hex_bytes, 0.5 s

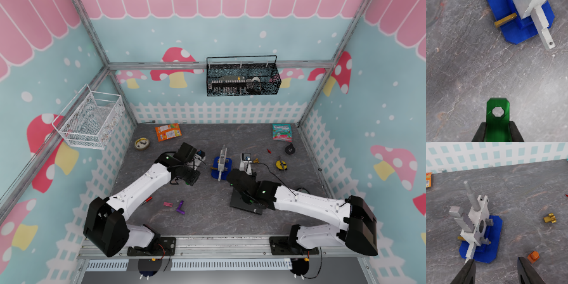R 117 683 398, -7 48 87, 99 10 2, 42. L -89 739 391, 25 92 31, 79 -1 -61, 20. Camera 876, 0 78 63, 100 0 0

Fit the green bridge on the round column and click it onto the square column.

8057F87F68008008008C1A9A7BC7848658BD760ED5
